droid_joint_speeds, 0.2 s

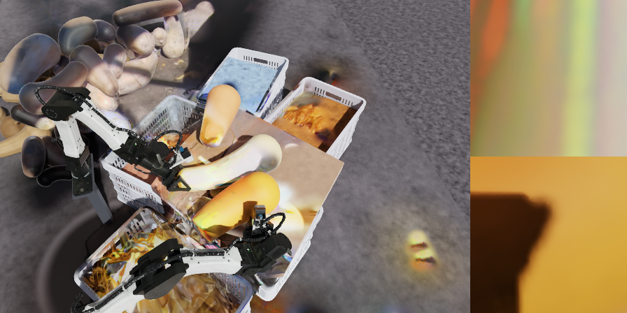R joints 3 144 110 -8 -63 -40, 572 -131 76, 29 91 -30, 96 -30 1, 42. L joints -28 98 42 13 -6 -29, 380 123 41, 69 -26 -67, -6 -95 30, 91. Camera 328 -664 1098, 19 61 -77, 95 -30 0

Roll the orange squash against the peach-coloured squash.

[0.00, 0.00, 0.00, 0.00, 0.00, 0.00, 0.55, 0.00, -0.12, 0.25, -0.53, 0.04, -0.11, 0.47]
